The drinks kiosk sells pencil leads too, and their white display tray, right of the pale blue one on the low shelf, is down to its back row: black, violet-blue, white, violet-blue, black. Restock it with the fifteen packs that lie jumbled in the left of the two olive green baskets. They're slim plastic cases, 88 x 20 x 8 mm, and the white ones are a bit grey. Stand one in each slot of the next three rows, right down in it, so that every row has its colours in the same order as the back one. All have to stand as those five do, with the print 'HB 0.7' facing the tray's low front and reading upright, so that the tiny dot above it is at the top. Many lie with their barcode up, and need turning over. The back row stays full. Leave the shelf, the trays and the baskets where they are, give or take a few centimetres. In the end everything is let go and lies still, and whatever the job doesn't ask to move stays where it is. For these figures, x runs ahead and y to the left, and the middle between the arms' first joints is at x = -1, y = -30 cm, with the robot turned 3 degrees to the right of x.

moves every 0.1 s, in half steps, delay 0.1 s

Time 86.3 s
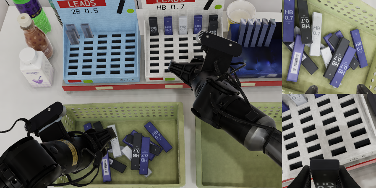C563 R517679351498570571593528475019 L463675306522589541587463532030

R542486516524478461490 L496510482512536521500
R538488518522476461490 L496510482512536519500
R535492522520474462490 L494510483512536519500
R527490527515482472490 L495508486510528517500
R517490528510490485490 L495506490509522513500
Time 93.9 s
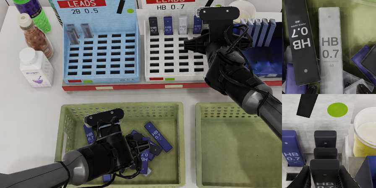C563 R526685379502558581600500497019 L467714317489594532597504523030

R500514502
R498516502
R498518502
R500516500
R500514500
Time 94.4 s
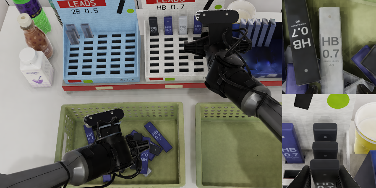C563 R526688379503558581600500497019 L467714317489594532597504523030

R500510502
R500506502
hold
hold
hold
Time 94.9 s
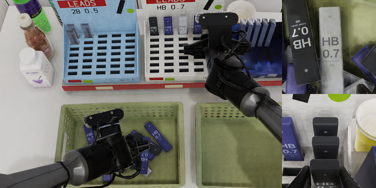C563 R526689379502558581600500497019 L467714317489594532597504523030

R500502502500500500514 L500500500498498500482
R500502500500500500506 L500500500498498500482
L500500500500500500491
L502500500500500502494
L502500500500500502494
